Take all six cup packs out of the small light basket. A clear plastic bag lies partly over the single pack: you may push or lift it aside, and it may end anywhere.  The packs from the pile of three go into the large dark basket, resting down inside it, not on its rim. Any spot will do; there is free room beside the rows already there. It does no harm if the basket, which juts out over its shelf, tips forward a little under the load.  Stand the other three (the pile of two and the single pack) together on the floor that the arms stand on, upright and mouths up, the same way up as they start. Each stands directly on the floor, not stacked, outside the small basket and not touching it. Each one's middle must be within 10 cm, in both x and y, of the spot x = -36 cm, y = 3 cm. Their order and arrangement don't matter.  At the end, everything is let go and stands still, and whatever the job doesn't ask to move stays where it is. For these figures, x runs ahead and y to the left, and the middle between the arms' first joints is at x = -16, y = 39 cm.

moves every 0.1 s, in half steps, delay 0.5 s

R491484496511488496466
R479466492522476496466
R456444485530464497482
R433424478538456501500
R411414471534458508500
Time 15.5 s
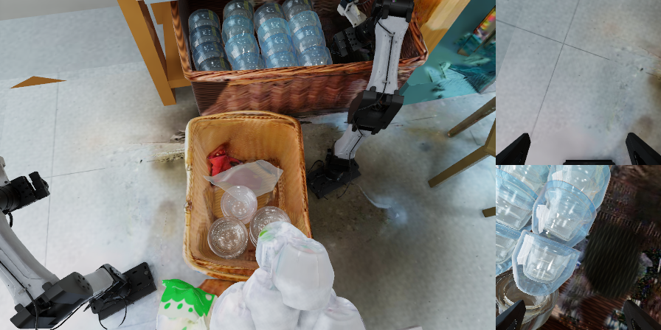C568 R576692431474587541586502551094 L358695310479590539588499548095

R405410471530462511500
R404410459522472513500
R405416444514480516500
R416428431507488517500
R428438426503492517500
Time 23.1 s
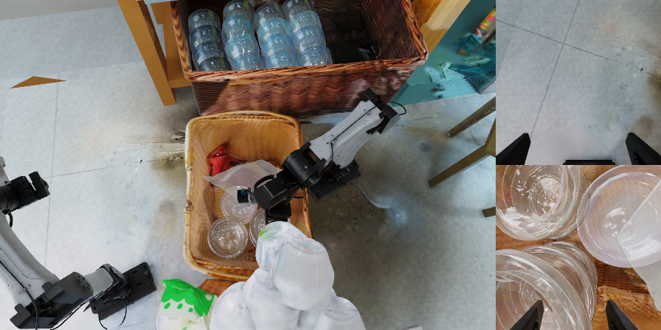C568 R515731303473593476498525597061 L358695310479590539588499548095

R501490503
R501490503
R501490503
R501490503
R501492503
R499496502
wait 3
R499500502500500500460 L500500500500500500466
R499500502500500500460 L500500500500500500466
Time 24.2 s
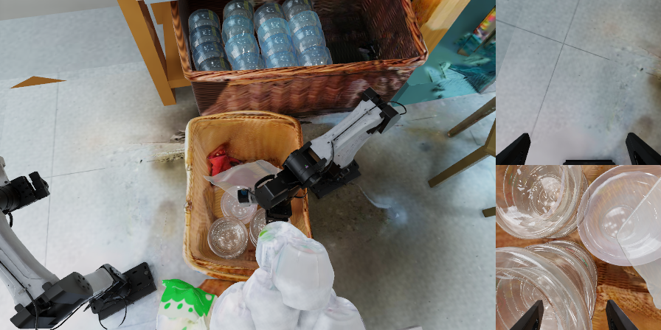C568 R515730304473593475497525597061 L358695310479590539588499548095

R500500500500500500460 L500500500500500500483
R500500500500500500479
R500500500500500500481
R500500500500500500482
R500500500500500500482
R504472500494500508490 L521498504498508504500
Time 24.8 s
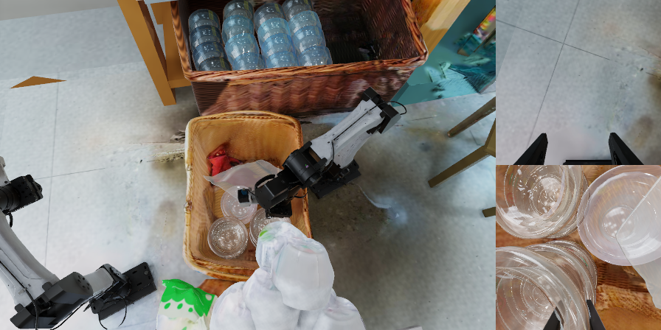C568 R516730304473593475497525597019 L358695310479590539588499548061

R511442501487498518490 L541498507496518504500
R513424500481498524490 L553498506495522506500
R510414512481506520490 L557496502495522506500
R504420524483516512490 L556496495495522506500
R496424534484526505490 L556498495494522508500
R497450528488522501490 L540500491495516506500
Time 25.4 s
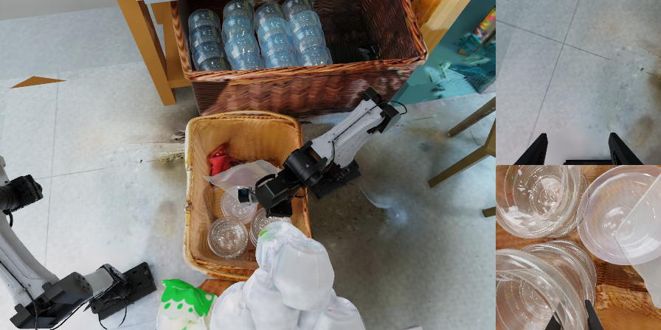C568 R516727304470592474497526596019 L360695311480590539589501545061

R501454538489526499490 L540502491495518506500
R500456549489530499490 L545500491495520506500
R497448559487534498490 L555500494495524506500
R497440564486536502490 L561498495496528507500
R500442563486538502490 L559500494496528509500
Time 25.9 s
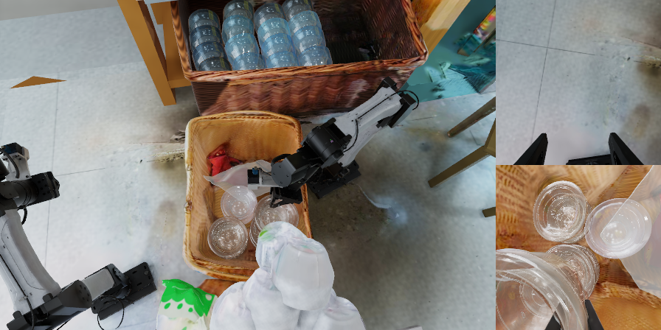C568 R517710308457584467500537593019 L371694314483590541595505529061

R501452556488534501490 L554500491496526509500
R502454559488534501490 L554500491496526509500
R498452562488536501490 L555500492496528509500
R499456555488534501490 L551502492496526509500
R498452553487532503490 L551502492497526510500
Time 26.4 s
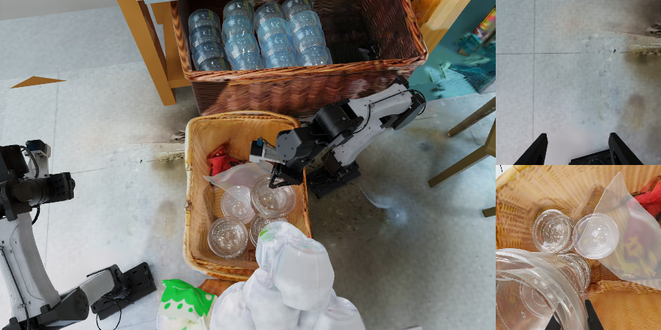C568 R516699320449581472518542589019 L382694315487590542599508513061

R499454555487534504490 L552502490499526511500
R496458552487532503490 L547500490500524509500
R496456552487532504490 L549498491500526509500
R494454553485532504490 L550498494502526510500
R493462546487528504490 L546498494503524508500
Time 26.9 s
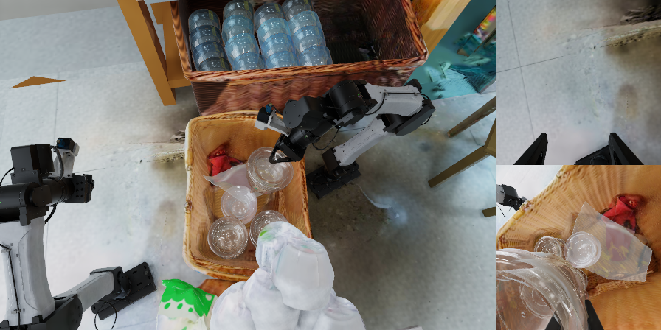C568 R516689333441578481537547580019 L394694316491590543599513493061

R492462547487530504490 L547500495503524508500
R493460550486532506490 L550500498504526509500
R490462547486530506490 L547498499504524509500
R489460548487530509490 L550498503506524510500
R491458554487530509490 L552498504506526510500
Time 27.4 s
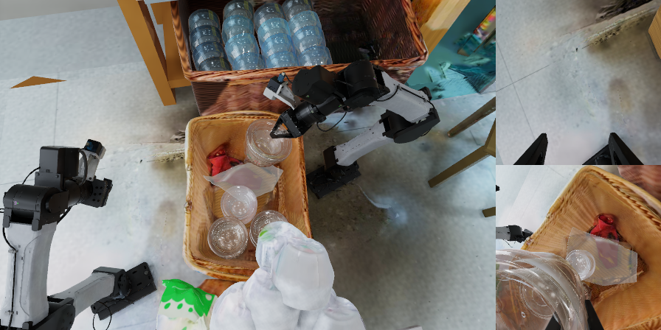C568 R516678347433574493553554566019 L406694316497589545594518471061

R490464547487528509490 L547500505507522508500
R490462551487528512490 L550500507507524508500
R493462555487530512490 L555500507509526509500
R491464549489528513490 L550502507507524508500
R492464552491528513490 L555502507508528511500
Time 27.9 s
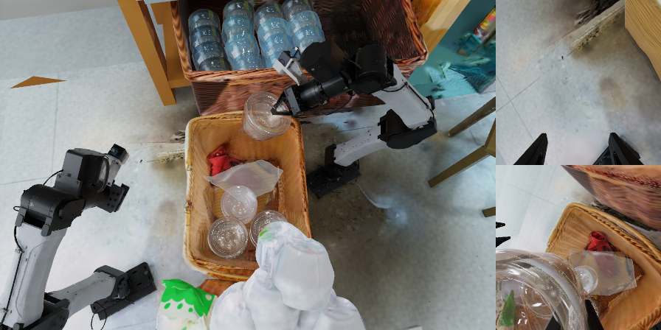C568 R517669358429571505563560550019 L418694315501588547586523454061

R496464556490530515490 L561502508510530512500
R503460571492536516490 L576502504513536513500
R505460574492538516490 L581502507513538513500
R513468573493540514490 L581502507515536514500
R516476575493540514490 L579504508515536514500
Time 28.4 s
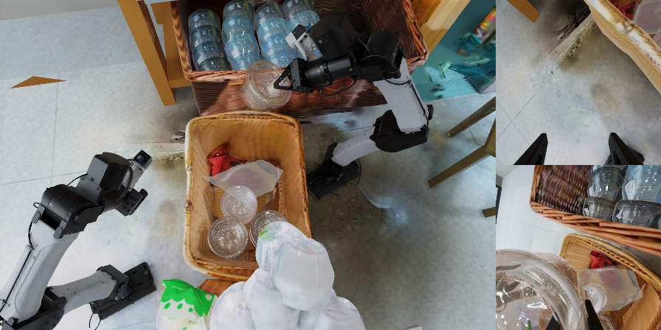C568 R518661369427566518567566533019 L429694315506587549576527441061

R525490575493542510490 L581502509518536513500
R531496576492542507490 L579500508519536512500
R537506574492542503490 L581504507521538513500
R543516575492542498490 L581510507520538514500
R547528571489542495490 L581518507521538517500
